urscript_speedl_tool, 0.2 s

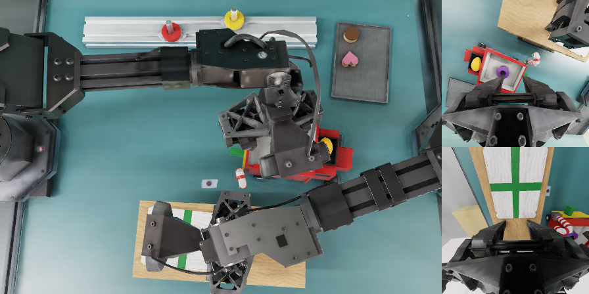R -10 684 -7, 1 100 -1, 10 0 99, 53. L 52 657 160, 0 97 -25, -96 -7 -27, 48. Camera 796, -4 97 23, 100 4 0

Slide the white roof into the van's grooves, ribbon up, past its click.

speedl(in_tool([0.002, 0.001, 0.000, 0.00, 0.00, 0.00]), a=5) # right
rq_move(72) # right
speedl(in_tool([-0.020, 0.097, -0.026, 0.01, 0.28, -0.62]), a=5) # left
rq_move(92) # left
